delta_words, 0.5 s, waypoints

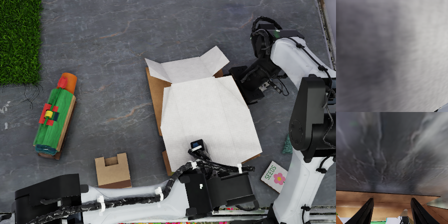R 214 832 362, -42 89 -18, 41 1 -91, 59. L 165 804 119, 35 90 27, 89 -41 21, 0. Camera 850, 5 93 36, 100 -5 0

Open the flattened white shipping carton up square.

R right 1 down 17 near 2 tipright 2 open 1 L right 5 away 1 tipaway 1 cw 1 tipright 1
